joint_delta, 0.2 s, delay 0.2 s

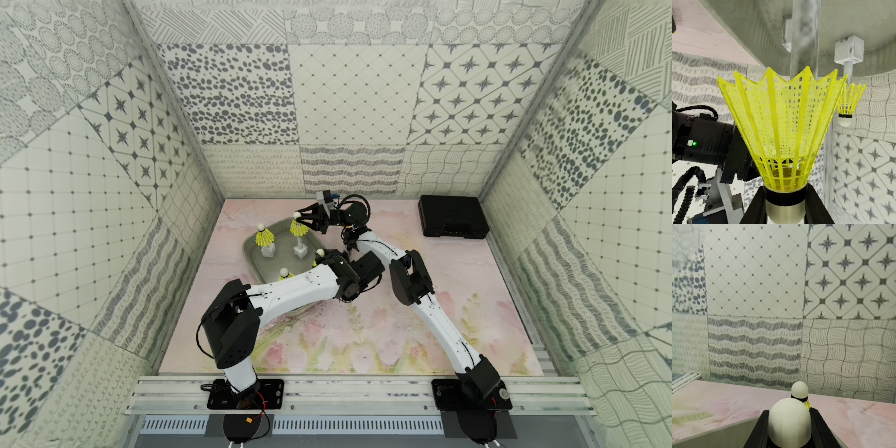R joints 34 164 142 55 -63 26, 463 180 214, -17 96 24, 99 16 4, 24. L joints -56 100 78 -52 -67 104, 329 104 195, 81 43 -39, -49 87 -4, 23. Camera -108 56 863, 64 1 -77, 0 -100 -1

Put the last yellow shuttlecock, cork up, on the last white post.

R507550504540506514476 L506506453543491509477
